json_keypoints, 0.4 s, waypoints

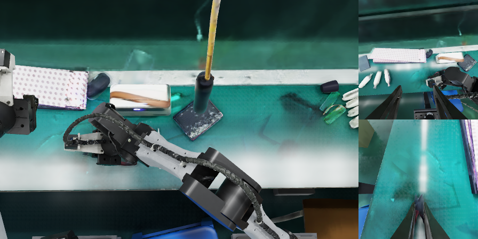R 257 215 17, -2 67 -75, 100 4 1, 17. L 297 294 314, 56 -1 -83, -7 -100 -3, 59. Camera 60 -12 1054, 26 0 -97, -1 -100 0
{"right": {"points": [259.6, 134.6, 106.2, 238.1, 213.7, 16.6, 275.4, 215.3, 16.9]}, "left": {"points": [230.2, 295.2, 413.1, 294.8, 254.6, 312.3, 300.0, 333.7, 315.0]}}

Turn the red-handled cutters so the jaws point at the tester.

{"right": {"points": [250.1, 127.8, 138.6, 249.5, 208.1, 48.9, 269.3, 205.8, 48.9]}, "left": {"points": [230.2, 295.4, 413.1, 294.8, 254.5, 312.3, 300.0, 334.1, 315.0]}}
